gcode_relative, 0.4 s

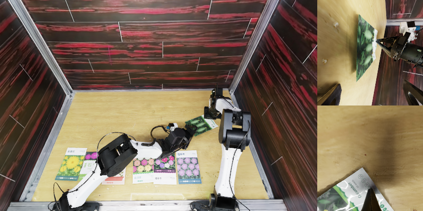R 495 -379 18, 30 -5 -95, -15 -99 0, 0. L 361 -245 52, 60 -71 -38, 25 -29 92, 94. Camera -115 -64 883, 63 0 -77, -1 -100 -1

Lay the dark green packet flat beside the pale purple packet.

T1 G91 G1 X-2.6 Y0.0 Z-6.0 A0.3 B-0.3 C0.0 S0.2
T2 G91 G1 X5.7 Y-6.7 Z-8.8 A0.0 B0.0 C0.0 S95.2
